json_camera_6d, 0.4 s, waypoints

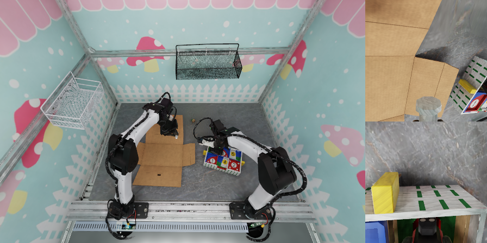R 185 167 903, -11 44 89, 27 -85 45, 26. L -40 74 873, 44 55 71, 89 -37 -26, 13. Camera 881, -1 -59 -80
{"right": {"position": [0.185, 0.167, 0.903], "rotation": [-0.956, -0.291, 0.026, 0.271, -0.850, 0.452], "gripper": 0.026}, "left": {"position": [-0.040, 0.074, 0.873], "rotation": [-0.120, -0.750, 0.651, 0.890, -0.372, -0.265], "gripper": 0.013}}

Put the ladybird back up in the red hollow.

{"right": {"position": [0.190, 0.170, 0.911], "rotation": [-0.953, -0.297, 0.065, 0.293, -0.843, 0.451], "gripper": 0.020}, "left": {"position": [-0.040, 0.074, 0.873], "rotation": [-0.120, -0.749, 0.651, 0.890, -0.372, -0.263], "gripper": 0.006}}
